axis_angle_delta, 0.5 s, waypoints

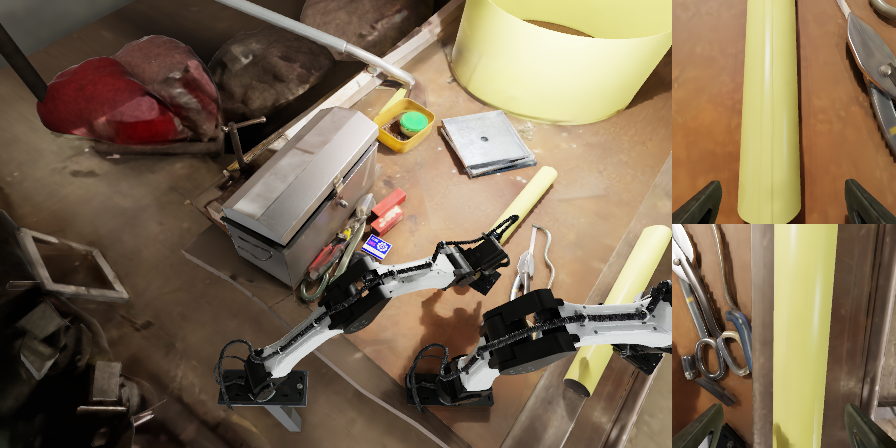R 72 -522 186, 26 -13 -96, -64 -77 -7, 86. L 300 -321 62, 46 -42 -78, -67 -74 1, 85. Camera -192 16 997, 56 3 -83, 2 -100 -3

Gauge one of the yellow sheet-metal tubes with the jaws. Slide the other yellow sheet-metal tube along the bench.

right position: 1.1 -2.6 -4.6; rotation: -0.99 0.12 0.06 4.2; gripper: 8.4
left position: 1.4 -0.2 -2.6; rotation: 0.65 0.60 0.47 0.9; gripper: 8.5
